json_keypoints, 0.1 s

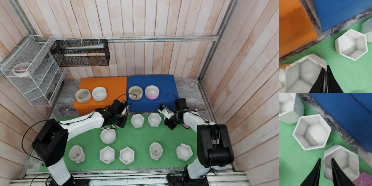R 332 -239 45, 34 34 -88, 71 -71 0, 28. L 340 43 68, 42 -21 -88, -46 -89 0, 4. Camera -120 -64 885, 64 -1 -77, -3 -100 -1
{"right": {"points": [291.1, -278.9, 150.0, 314.9, -221.7, 44.4, 348.9, -255.6, 44.7]}, "left": {"points": [290.0, 68.4, 174.3, 334.2, 32.0, 68.1, 345.3, 53.3, 68.2]}}

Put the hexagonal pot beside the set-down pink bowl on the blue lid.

{"right": {"points": [292.2, -275.8, 143.2, 317.8, -222.6, 37.0, 344.1, -249.3, 36.6]}, "left": {"points": [289.9, 68.5, 174.2, 335.0, 33.9, 68.0, 344.2, 51.7, 68.1]}}
